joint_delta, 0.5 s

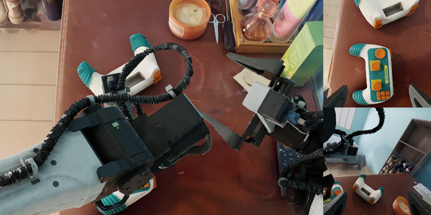R joints -12 63 16 51 -70 -23, 273 -129 223, 54 84 2, 75 -49 44, 89. L joints -58 87 63 -53 -23 -66, 219 8 115, 44 3 -90, 19 -98 6, 89. Camera 3 0 703, 44 -8 -89, -4 -100 7

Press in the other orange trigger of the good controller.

R500500500500500500501 L715356460504637829501
